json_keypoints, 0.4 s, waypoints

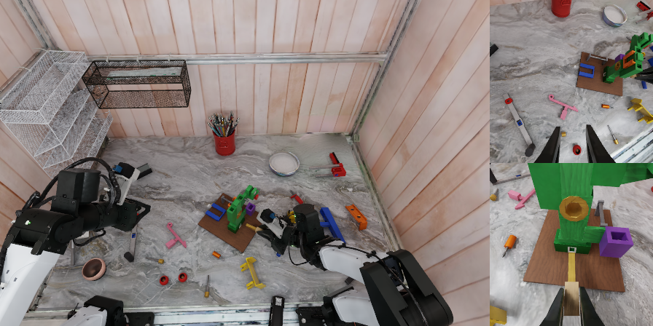R 248 -115 64, 41 75 -51, 88 -47 2, 14. L 232 208 258, 55 -41 -73, -41 -89 19, 24. Camera -115 -55 858, 63 -1 -77, -3 -100 -1
{"right": {"points": [198.6, -205.5, 124.5, 233.6, -107.0, 63.2, 263.3, -122.9, 63.8]}, "left": {"points": [165.5, 256.9, 345.9, 222.6, 188.4, 262.6, 240.8, 227.7, 254.4]}}

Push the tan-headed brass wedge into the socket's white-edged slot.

{"right": {"points": [204.2, -194.8, 99.7, 244.0, -99.9, 37.2, 261.7, -109.2, 37.5]}, "left": {"points": [160.5, 268.4, 327.2, 221.1, 211.7, 237.7, 241.3, 250.4, 237.6]}}
